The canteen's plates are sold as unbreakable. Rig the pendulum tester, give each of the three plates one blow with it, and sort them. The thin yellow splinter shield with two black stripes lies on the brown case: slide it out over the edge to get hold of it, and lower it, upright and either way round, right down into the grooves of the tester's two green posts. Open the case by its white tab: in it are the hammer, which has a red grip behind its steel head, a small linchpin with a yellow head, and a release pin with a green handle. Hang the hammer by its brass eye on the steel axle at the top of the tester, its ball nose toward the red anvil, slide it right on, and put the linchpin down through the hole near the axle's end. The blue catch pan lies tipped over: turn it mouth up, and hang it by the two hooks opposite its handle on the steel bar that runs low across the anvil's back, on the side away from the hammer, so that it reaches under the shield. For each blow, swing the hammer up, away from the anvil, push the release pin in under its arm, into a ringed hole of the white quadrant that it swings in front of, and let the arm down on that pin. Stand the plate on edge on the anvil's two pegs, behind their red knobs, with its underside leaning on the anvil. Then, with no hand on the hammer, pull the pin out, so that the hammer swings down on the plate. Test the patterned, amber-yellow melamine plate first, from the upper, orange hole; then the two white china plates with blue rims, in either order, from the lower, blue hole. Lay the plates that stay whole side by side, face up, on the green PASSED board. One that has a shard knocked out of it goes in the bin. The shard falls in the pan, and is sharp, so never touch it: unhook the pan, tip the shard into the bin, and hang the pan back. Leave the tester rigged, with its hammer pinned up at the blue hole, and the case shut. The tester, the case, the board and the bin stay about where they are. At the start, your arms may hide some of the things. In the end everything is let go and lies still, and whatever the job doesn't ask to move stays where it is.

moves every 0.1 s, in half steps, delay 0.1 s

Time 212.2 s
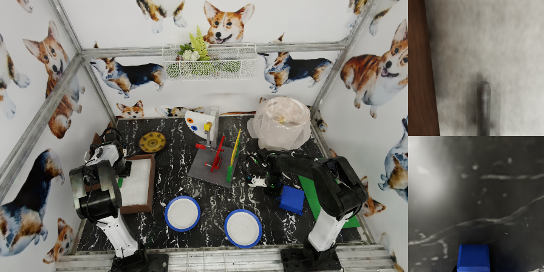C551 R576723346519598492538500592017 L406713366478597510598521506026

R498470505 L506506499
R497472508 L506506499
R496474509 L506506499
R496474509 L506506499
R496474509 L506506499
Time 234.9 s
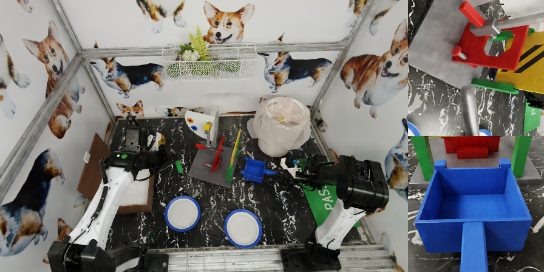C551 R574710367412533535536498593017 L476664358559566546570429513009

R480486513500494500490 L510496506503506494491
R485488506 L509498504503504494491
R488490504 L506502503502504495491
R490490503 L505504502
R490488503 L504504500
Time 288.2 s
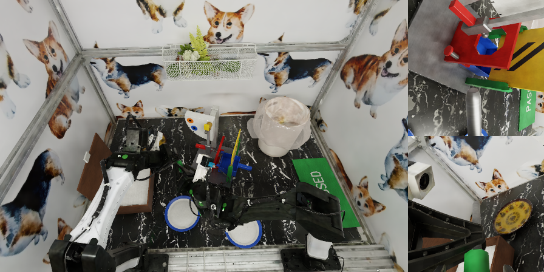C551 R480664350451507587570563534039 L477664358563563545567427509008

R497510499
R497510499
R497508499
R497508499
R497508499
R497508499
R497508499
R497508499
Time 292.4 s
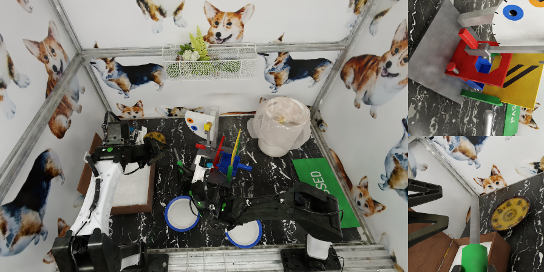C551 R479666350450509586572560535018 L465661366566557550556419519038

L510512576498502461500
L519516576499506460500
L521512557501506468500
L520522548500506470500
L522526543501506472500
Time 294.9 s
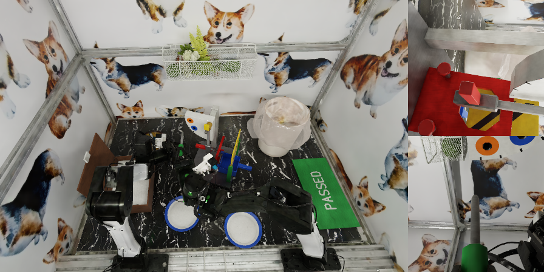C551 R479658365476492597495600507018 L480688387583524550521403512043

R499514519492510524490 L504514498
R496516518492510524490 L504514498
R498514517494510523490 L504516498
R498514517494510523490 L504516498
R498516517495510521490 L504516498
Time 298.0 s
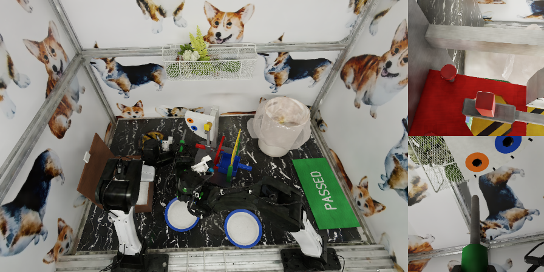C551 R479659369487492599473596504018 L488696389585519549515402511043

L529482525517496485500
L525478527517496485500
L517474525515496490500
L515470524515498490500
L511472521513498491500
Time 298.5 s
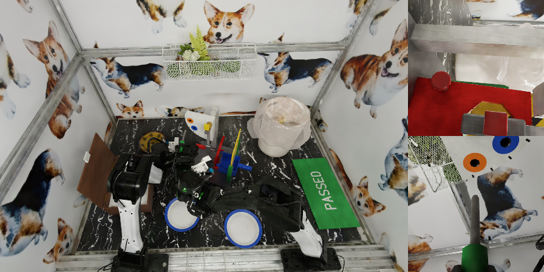C551 R479659369487492599474596504018 L493696391586510550508401507043

L514480522512498492500
L511486517508498494500
L508484516509498495500
L508482516509498495500
L507484517508498498500
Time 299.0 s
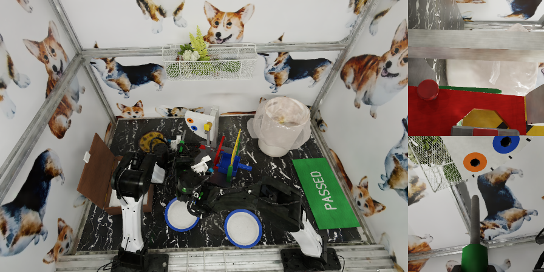C551 R479659369487492599474596504018 L495696393586506550504400504043

L508488516506498499500
L505488513
L502490512
L501492511
L500492509
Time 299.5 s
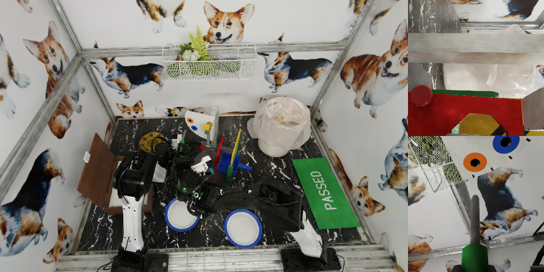C551 R479659369487492599474596504018 L497695394586505550504400503043

L500492509
L500494509
L500492509
L500492509
L500492509
L500492509
L500492509
L500492509
L500492509
L499494507
L500496504
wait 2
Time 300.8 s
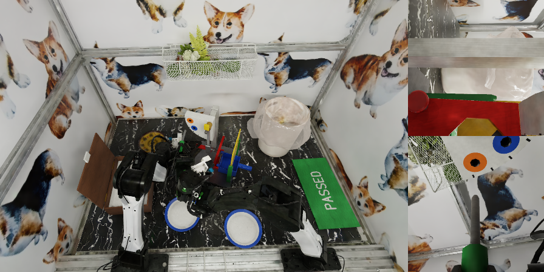C551 R479659369487492599474596504018 L497694395586504551504400501043

hold
L500500500500500500460
L500500500500500500460
L500500500500500500477
L502498499500500500485
L502498499500500500485
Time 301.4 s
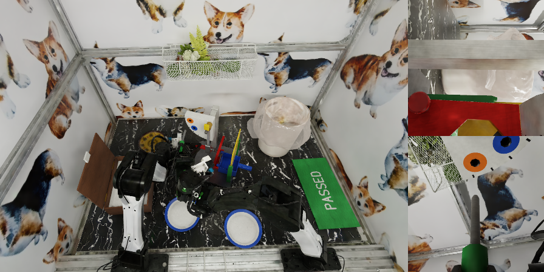C551 R479659369487492599474596504018 L496694395586504551504400502015

L502498499500500500485
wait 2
L494494501504500507490
L484492504505500513490
L474488507509500522490
L466486509510502528490
L466482509509502531490
L466482509510502533490
L468480508510502533490
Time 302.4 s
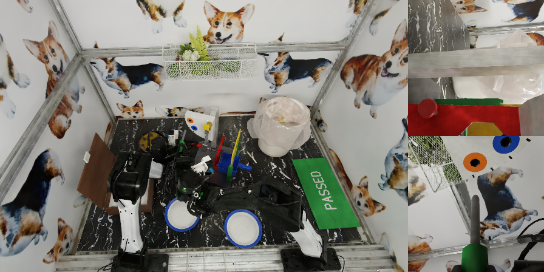C551 R479659369487492599474596504018 L491692397585513552517402496015

L466478509510500533490
L463476508509500534490
L463474508510500536490
L463470508512498536490
L463468508512498536490
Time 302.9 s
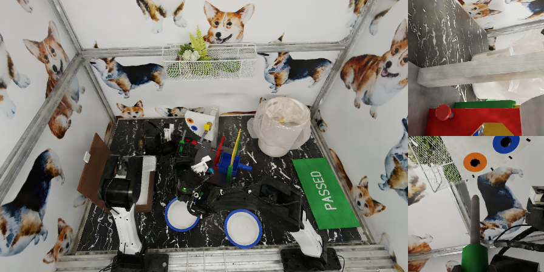C551 R479659369487492599474596504018 L485689399582525552535407490015

L463464508513498538490
L462460509514498540490
L462456509516496544490
L461452507517496545490
L461444507519496549490
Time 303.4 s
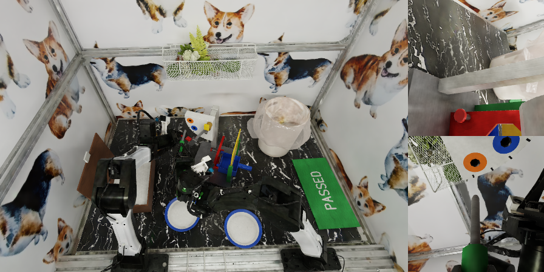C551 R479659369487492599474596504018 L479683402575538554554417484015

L461438507519496553490
L463432506520496555490
L464428505521496559490
L468424503523496558490
L471422501523496558490
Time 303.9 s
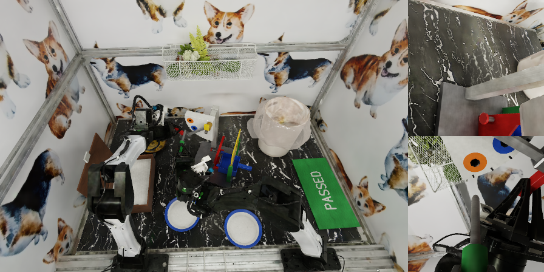C551 R479659369487492599474596504018 L473673404562553558575439476015

L478420500523496558490
L483418498523496558490
R498500505500502500490 L488416495523496558490
R494500510498504501490 L493416495523496558490
R492502515498506501490 L499422494521498554490
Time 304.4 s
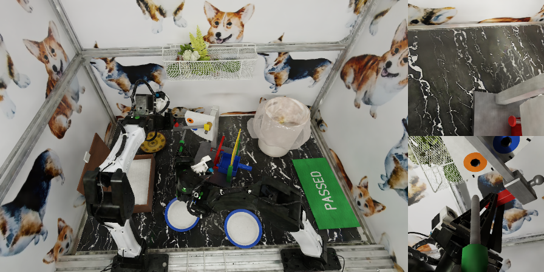C551 R478659369488492599473596504018 L470660405542563565591469471015

R493504517499508498490 L503428492521498550490
R493506517499508498490 L505438493518498543490
R493508517498510496490 L507444492518500538490
R494506514498508496490 L509450491516500535490
R496504513500508496490 L510458493513500529490
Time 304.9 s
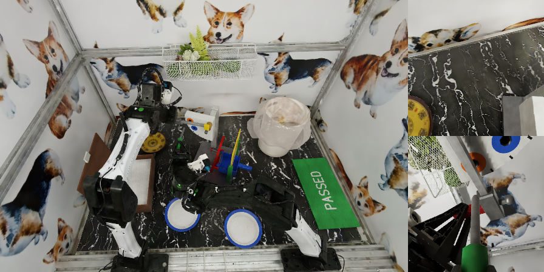C551 R476659373493492599471596505018 L471649404524565572595497470015

R497504511500506496490 L510464493511502526490
R497504511499506494490 L508470494509502522490
R497504511499506494490 L509474495507502519490
R497504511499508494490 L509476495507502517490
R497504508499506494490 L507482496505502513490
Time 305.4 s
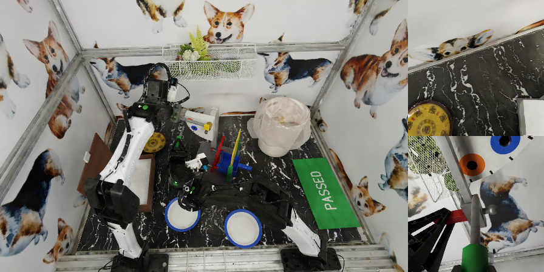C551 R475659375496492600471595507018 L472644403515564575595511471015

R498506510498506492490 L505488497504504507490
R497506511498506492490 L504494498
R497504511499506494490 L504496500
R497506506499504494490 L504496500
R499508503498502492490 L504496500
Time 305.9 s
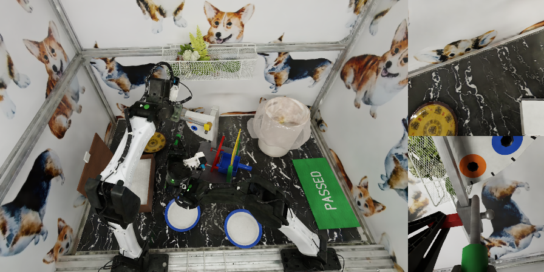C551 R475659377500492600470595507018 L472643403514564576595513471015

R500506500498500492490 L504496498
R500504500498500492490 L504496498
R500502500499500494490 L504496498
L504496498
L504496500
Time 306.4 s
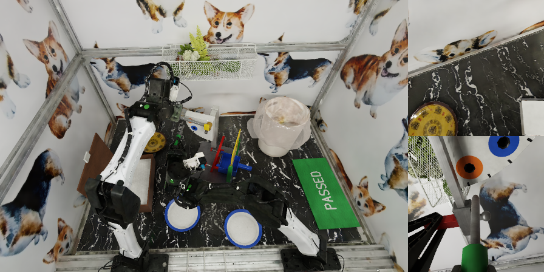C551 R475660377500493600472596507018 L472643403514564576595514471015

L504496498
L504496498
L504496498
hold
hold
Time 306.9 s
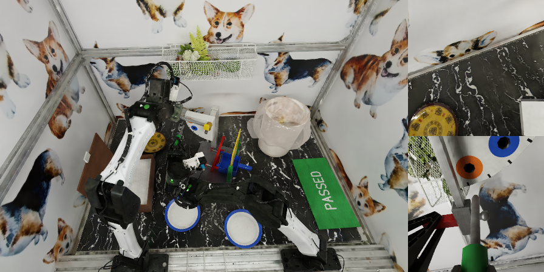C551 R474660377500493600473596507018 L472643403514563576595514471015

R504500503 L502496499
R505500504
R506500508500502500490
R509500509
R506500508
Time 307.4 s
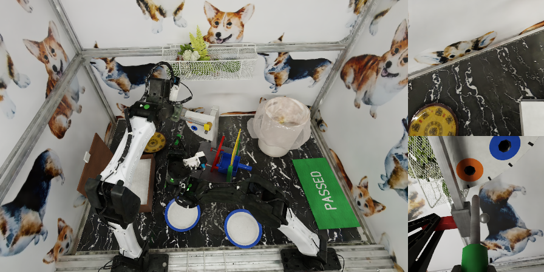C551 R475660378501493600474596507018 L472643403514563576594514470015

R506498508
R506498508500502500490
R506498508
R508498507
R508498507
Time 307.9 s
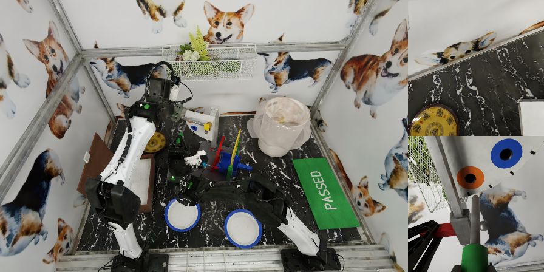C551 R477660380502493600475596507018 L473643403514563576594515470015

R508498507501502502490
R507498505
R507498505
R507498505
R505498506
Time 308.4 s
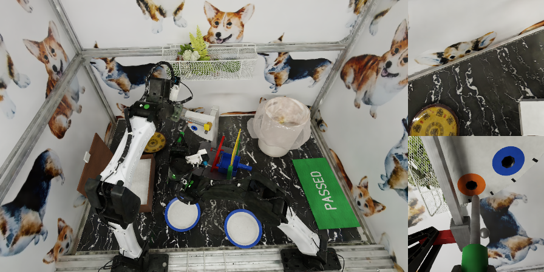C551 R478660381503493600475597507018 L473643403514563576594515470015

R505498506501502502490
R505498504
R505498504
R505498504
R506498503
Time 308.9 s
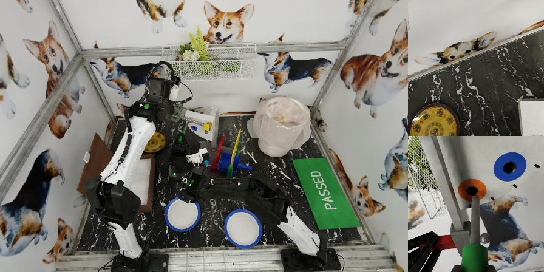C551 R479660382504493600475597508018 L473643403514563576594515470015

R507498505
R505498506
R505498504
R505498504501500502490
R502498504
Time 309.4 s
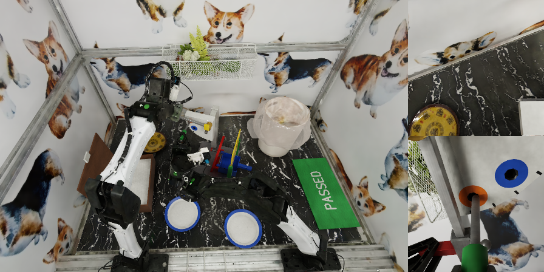C551 R480660383505493600475597508018 L473643403514563576594515470015

R503498505
R505498509
R505496509
R506498511
R505498513
R507498517
R507498519
R507498517
R507498517
R507498517
R507498517
R507498517
R507498517
R506498515
hold
R494500489
R494500488
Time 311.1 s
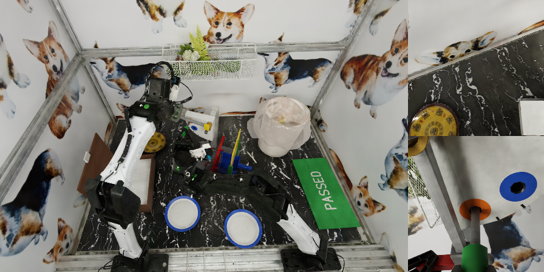C551 R481660388505493600476597508018 L472643403514563576594515470015

R497500490
R497500490
R497500490
R497500490
R497500490
R497500490
R495500491
R498500496
R499500503
R502500508
R502500512
R504500512 L498508501497500495490
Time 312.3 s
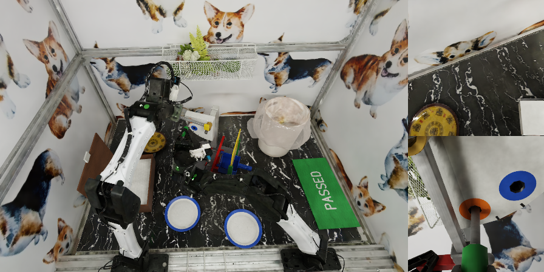C551 R481660388505493600475596508018 L472643403514563576594515470015

R502500508 L495516503494500489490
R501500506 L495526503493500483490
R501500506 L496532502491500478490
R501500506 L496532502492500477490
R501500506 L497528499494500480490
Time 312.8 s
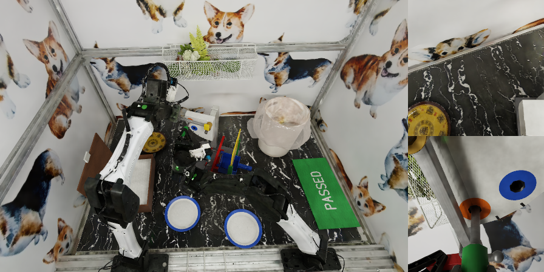C551 R481660388505493600475596508018 L471646404521565573595504469015

R501500506 L499520498498500488490
R501500506 L499510498499500494490
R501500506501500502518 L499508498498498496525
R501500506501500502518 L501508497499498498525
R501500506501500502516 L503508496499500498521
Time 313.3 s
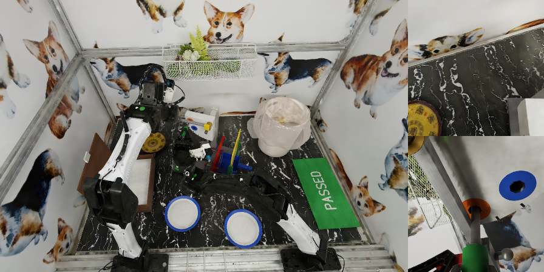C551 R481660388506493600475596508034 L471648404524564573595500469038

L500510496
L497510495
L499508494
L501508493
L501508493
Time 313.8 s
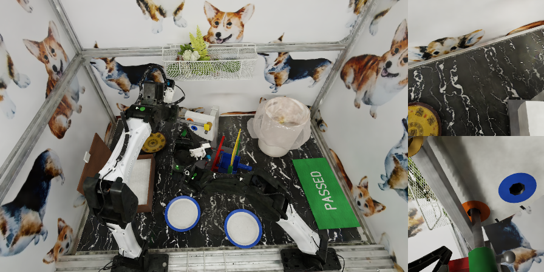C551 R481660389505493600475596508035 L471648404524564573595500469038

L499508494
L499508494
L499508494
L501508493
R494500480 L501508493
R488500464 L501506493
R480500445 L494494480
R477504431 L491480466
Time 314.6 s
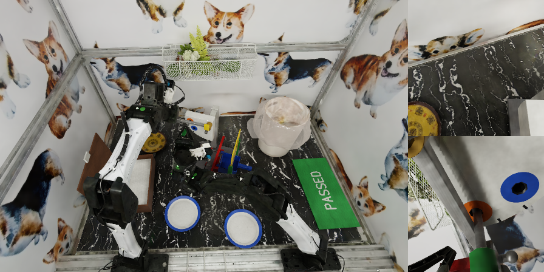C551 R482659388506492600472596509035 L471648404524564573595500469038

R484478430500500500500 L486470451
R498452440503500505500 L481458438
R510446459 L481462442
R527420470505502509500 L474490450497498504500
R534400471506502512500 L467524458496498509500
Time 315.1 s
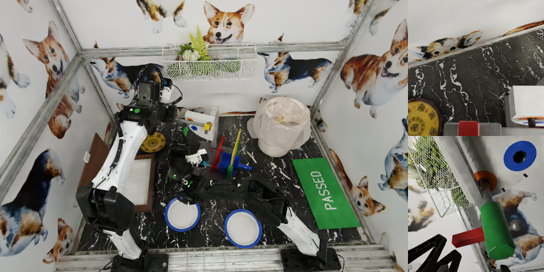C551 R478655380505491599468594510035 L470641398525562575595500468038

R538388469507500517500 L462544461494500514500
R540386468507500517500 L458542468499500516500
R540392468507500517500 L456530476507500517500
R538402469506500515500 L457524477511500517500
R540406468506498515500 L454522481514502518500
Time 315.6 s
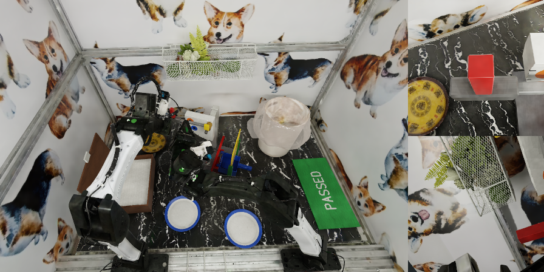C551 R485636377507486599456588516035 L464654391521568570594505467038

R543404466506498515500 L453526484515502517500
R544402464506498515500 L454526486515502517500
R546402463507498517500 L453530488516502519495
R546408463506496515500 L454534490517502520495
R539422466505496513500 L458528493516502519500
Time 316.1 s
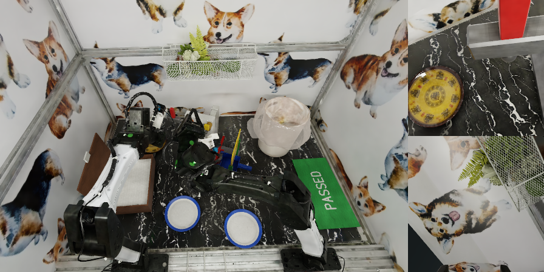C551 R492619374509481598446582520035 L457664387517567573592516465034

R537430467504496512500 L456534494519502519500
R531438468504496507500 L455540496523502522500
R522458473 L462528497519500519500
R513472477 L466530500520500521500
R505482479 L466530504524500524500
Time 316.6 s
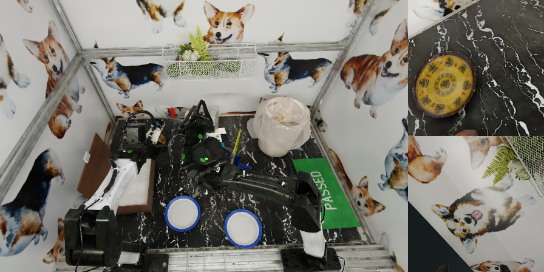C551 R498610372510479597440576523035 L451676385512564576589527463034

R501486481 L468550499522496529494
R501488481 L471558501519494533494
R501488481 L480548510522492538495
R501486481 L489546517521490541500
R501488481 L496550522520488546500
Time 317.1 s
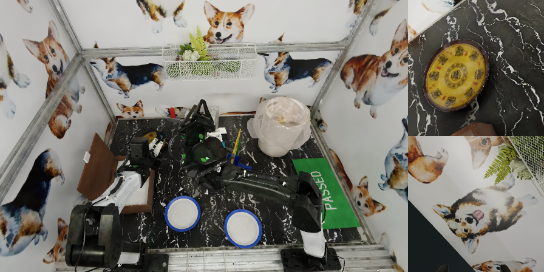C551 R498610372510479597440576523035 L448690384501559581582545466028

R501488481 L493548526517484550500
R501488481 L489534531515482551500
R501488481 L484522533515480551500
R501488481 L480512535512480550500
R502488483 L476510537510480549500
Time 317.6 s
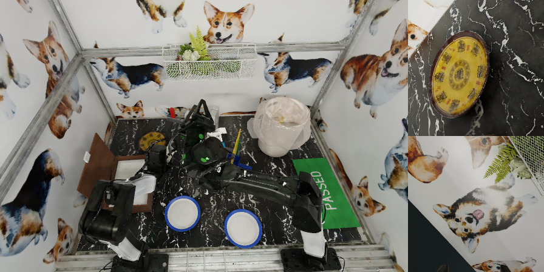C551 R498609371509479597439576522035 L450702388482554582566569470028

R503492489 L475506542508480550500
L475504547507482553500
R496508502 L474508545503482553500
R496510502 L472510542501482549500
R496510502 L475502529501484538500
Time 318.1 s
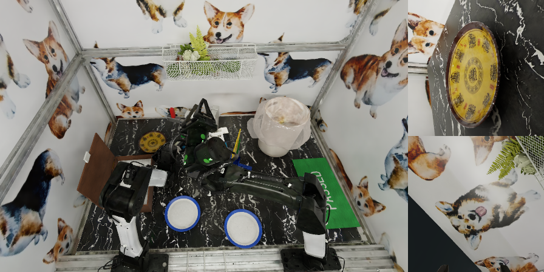C551 R498607369509479597439576522035 L448709397462546581544585473028

R496510502 L475500522500486534500
R496508502 L479500516500488530500
R496508502 L481504516499488528500
R496506502 L484508513497490524500
R498506501 L487506509497490520500
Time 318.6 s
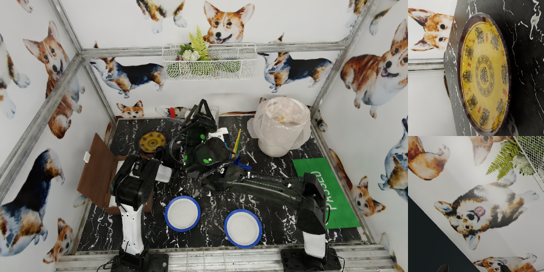C551 R498608369508479597439577522035 L446711401452540578530591473028

R498506501 L486504507498490517500
R498506501 L486506507498490517500
R498504501 L486510507498492517500
L488510504498492514500
L491504500498492510500
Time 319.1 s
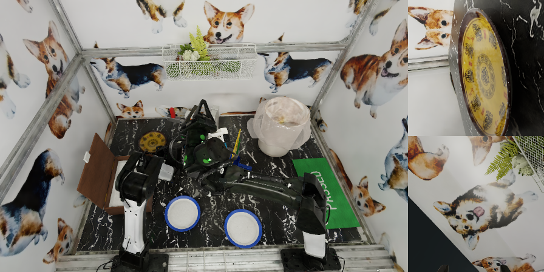C551 R498608369508479597440577522035 L444713403447537576523593471028

L491498500501492506500
L493494499502494504500
L495498498500494504500
L494500497500494504500
L494500497502494504500
